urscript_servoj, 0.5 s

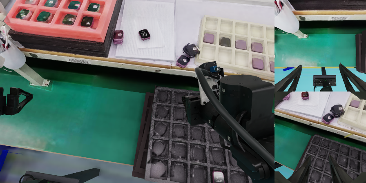R joints 23 80 86 -53 2 3, 350 -159 289, 64 23 -73, 34 -94 -1, 43. L joints 13 77 98 -83 7 12, 277 347 312, 48 -1 -88, 0 -100 0, 92. Camera 170 -23 699, 40 6 -92, 14 -99 0
servoj([0.3941, 1.4005, 1.4999, -0.9308, 0.0365, 0.0471]) # right
rq_move(134) # right
servoj([0.2318, 1.3472, 1.7166, -1.4568, 0.1249, 0.2114]) # left
rq_move(0) # left

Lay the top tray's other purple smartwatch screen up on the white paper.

servoj([0.2617, 1.1543, 1.2490, -0.9973, 0.0285, 0.0415]) # right
rq_move(136) # right
